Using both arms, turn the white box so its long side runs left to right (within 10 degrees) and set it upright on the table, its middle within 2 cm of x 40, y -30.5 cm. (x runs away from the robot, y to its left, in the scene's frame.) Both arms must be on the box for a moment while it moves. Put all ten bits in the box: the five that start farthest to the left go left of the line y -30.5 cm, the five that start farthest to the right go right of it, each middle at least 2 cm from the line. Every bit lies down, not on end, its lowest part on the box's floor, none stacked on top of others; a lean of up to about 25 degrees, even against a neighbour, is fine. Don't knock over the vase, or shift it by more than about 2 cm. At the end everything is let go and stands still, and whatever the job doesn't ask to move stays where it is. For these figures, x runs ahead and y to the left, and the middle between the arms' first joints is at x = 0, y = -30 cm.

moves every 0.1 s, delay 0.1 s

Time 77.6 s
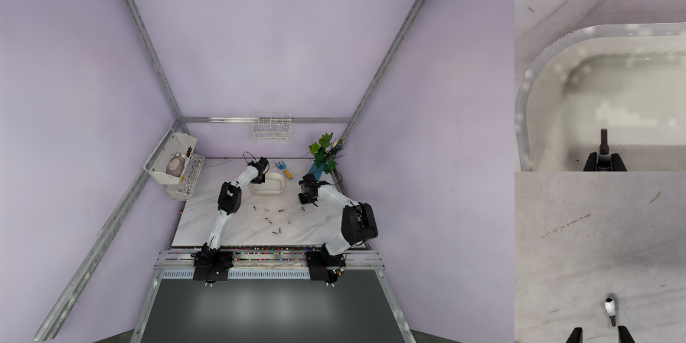C551 R574710363491598520597504523025 L502715406500596529600502495010

R508517484498492500500 L506512510502504498490
R506517485498492500500 L504511510502503498490
R503515488498493500500 L503505508502502498490
R502516490498494500500 L503502508502502498490
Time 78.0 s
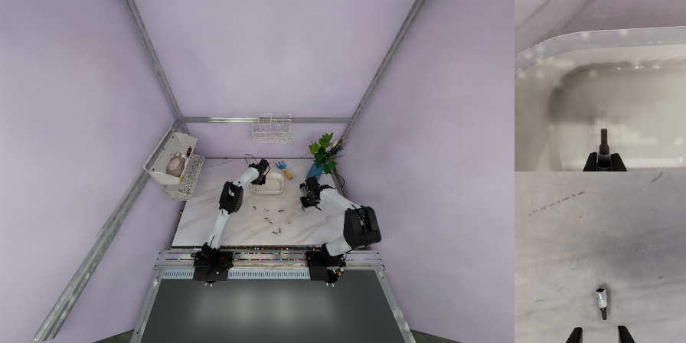C551 R576712360491598520596503529025 L503721408500596529600502493010

R501515492498494500500 L503501507502502498490
R501516491498495500500 L503502507502502498490
R501515492497496500500 L503500506502502498490
R501515492497496500500 L502501506502503498490
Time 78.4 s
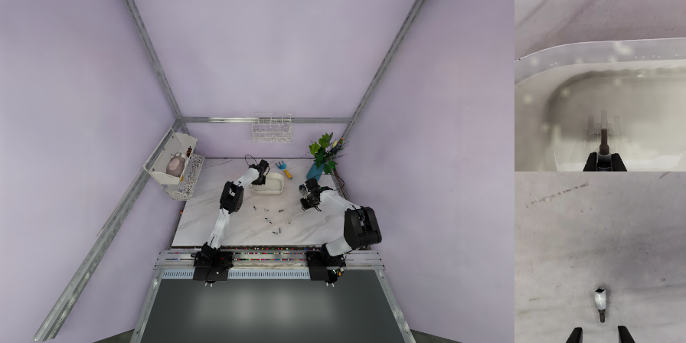C551 R576714359491598520594502533025 L503723409501596529600501494010

R501516493497495500500 L502502506502503499490
R501518492497495500500 L502502506502503499490
R501517491496496500500 L502500505
R501515491496497500500 L502497504
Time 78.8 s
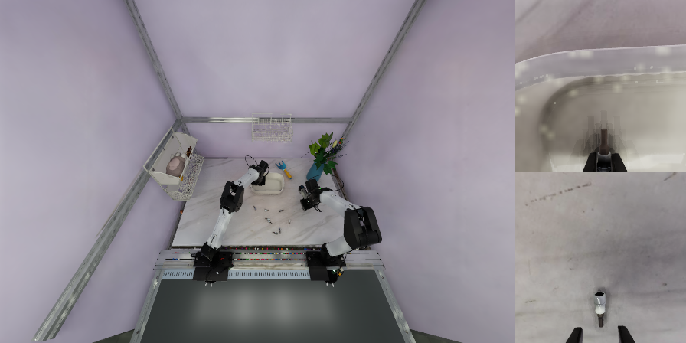C551 R576715359491597521593501536025 L503725410501595530600501493010

R501514491495498500500 L502496504
R501514491495499500500 L501497503
R501514490495499500500 L501497503
R501514490495499500500 L501497503
